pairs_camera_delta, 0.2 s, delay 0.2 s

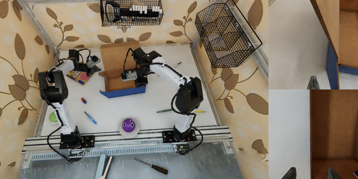R 13 -40 856, -31 45 84, -15 -89 42, 45. L -247 -140 989, 77 3 64, 34 83 -44, 0. Camera 889, -1 -48 -88

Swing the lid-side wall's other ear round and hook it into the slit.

R: position x=+0 y=+7 z=+14 rotation rx=-1.6 ry=+1.0 rz=-0.5 grip=+1 | L: position x=+1 y=+2 z=+1 rotation rx=-0.1 ry=+0.8 rz=-0.2
